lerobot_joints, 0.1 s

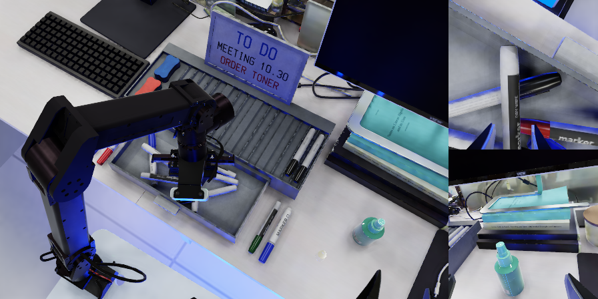R joints 12 1 1 -2 1 10, 241 -256 164, 98 19 -8, 18 -97 -17, 88. L joints -19 104 75 -68 9 135, 270 184 52, -24 -11 -96, -45 89 1, 29. Camera 25 -26 867, 38 21 -90, 48 -88 0
{"right_j1.pos": 11.8, "right_j2.pos": 0.6, "right_j3.pos": 1.1, "right_j4.pos": -1.9, "right_j5.pos": 1.5, "right_j6.pos": 9.8, "right_grip.pos": 100, "left_j1.pos": -18.8, "left_j2.pos": 103.7, "left_j3.pos": 74.5, "left_j4.pos": -68.2, "left_j5.pos": 8.9, "left_j6.pos": 135.3, "left_grip.pos": 33}

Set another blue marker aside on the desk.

{"right_j1.pos": 11.8, "right_j2.pos": 0.6, "right_j3.pos": 1.1, "right_j4.pos": -1.9, "right_j5.pos": 1.5, "right_j6.pos": 9.8, "right_grip.pos": 100, "left_j1.pos": -19.1, "left_j2.pos": 104.2, "left_j3.pos": 72.6, "left_j4.pos": -65.3, "left_j5.pos": 9.5, "left_j6.pos": 134.2, "left_grip.pos": 30}
